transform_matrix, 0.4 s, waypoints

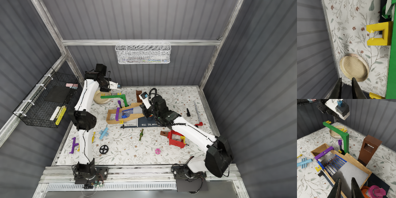R 340 -15 259, 64 64 -42, 70 -71 -1, 16. L 536 236 221, 47 -8 -88, -87 14 -48, 14. Camera -119 -55 894, 63 0 -78, -1 -100 -1
right matrix: 0.301 0.704 0.644 0.340 0.291 -0.710 0.641 -0.015 0.908 -0.005 -0.418 0.259; gripper: 0.016
left matrix: -0.156 -0.867 0.474 0.536 -0.988 0.137 -0.075 0.236 0.000 -0.480 -0.877 0.221; gripper: 0.014

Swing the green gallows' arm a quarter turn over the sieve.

right matrix: 0.299 0.705 0.643 0.340 0.292 -0.709 0.642 -0.015 0.908 -0.004 -0.418 0.259; gripper: 0.015
left matrix: -0.163 -0.876 0.455 0.532 -0.987 0.146 -0.072 0.234 -0.004 -0.460 -0.888 0.218
